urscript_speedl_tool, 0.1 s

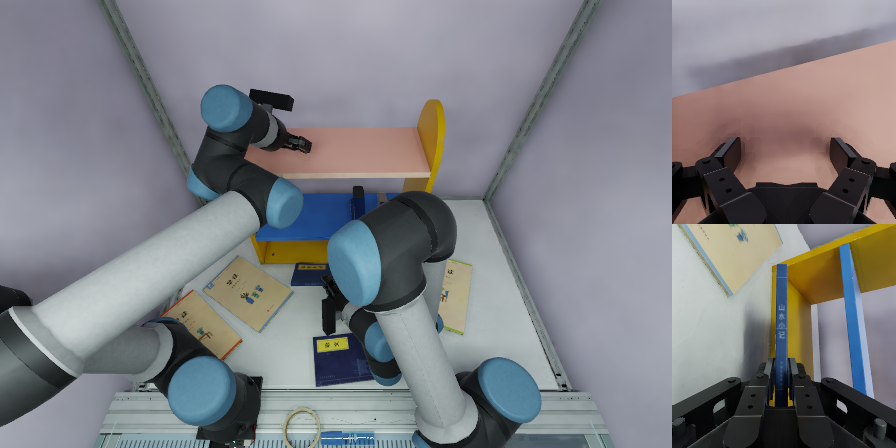R -35 797 438, -48 44 76, 0 -87 50, 12. L -121 466 651, 23 73 65, 94 0 -33, 78. Camera 898, -1 77 64, 100 1 0

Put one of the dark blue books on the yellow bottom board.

speedl(in_tool([0.041, -0.003, 0.039, -0.08, 0.00, -0.04]), a=5) # right
rq_move(254) # right
speedl(in_tool([0.000, 0.000, 0.000, 0.00, 0.00, 0.00]), a=5) # left
rq_move(20) # left
